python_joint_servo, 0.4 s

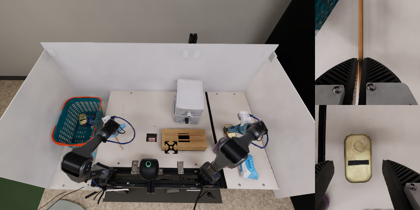R joints -54 87 -60 26 55 -68, 263 -492 248, 41 1 -91, 4 -100 0, 71. L joints -19 74 -39 21 51 -66, 238 277 205, 25 21 -95, 58 -81 -3, 6. Camera -193 -8 1178, 56 1 -83, 1 -100 0
right.servo_j([-0.940, 1.521, -1.045, 0.448, 0.968, -1.181])
right.gripper.move(0.071)
left.servo_j([-0.331, 1.285, -0.675, 0.363, 0.894, -1.151])
left.gripper.move(0.006)

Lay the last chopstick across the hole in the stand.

right.gripper.move(0.072)
left.servo_j([-0.332, 1.246, -0.719, 0.340, 0.938, -1.116])
left.gripper.move(0.000)
